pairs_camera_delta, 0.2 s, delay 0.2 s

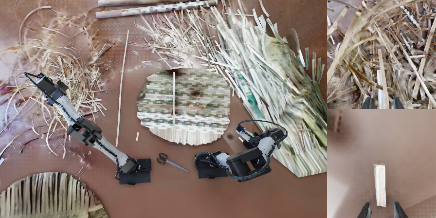R 492 200 1046, -1 22 98, 77 -63 14, 28. L -638 -136 1058, -49 -33 81, 71 -69 15, 26. Camera 1088, 1 -20 -98

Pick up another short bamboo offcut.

R: position x=-3 y=+7 z=+16 rotation rx=+0.0 ry=-0.2 rz=+0.0 grip=+1 | L: position x=+0 y=+1 z=+3 rotation rx=+0.0 ry=+0.0 rz=+0.1
